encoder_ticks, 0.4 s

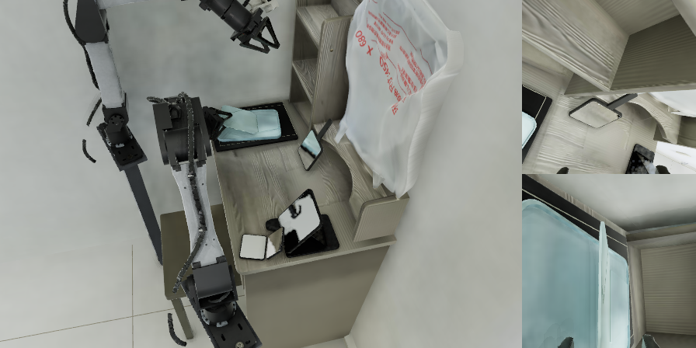R joints 73 135 82 19 53 -47, 290 174 59, 91 24 -33, 37 -17 91, 39. L joints -20 93 95 -46 15 -44, 405 115 295, 57 -48 -67, 8 -77 63, 47. Camera -105 -642 832, 36 56 -75, 84 -54 0
2877,3581,2982,2266,2656,1511,39,1819,3103,3128,1527,2220,1547,47

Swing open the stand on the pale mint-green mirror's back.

2869,3582,2980,2273,2638,1508,38,1819,3103,3129,1527,2220,1547,48
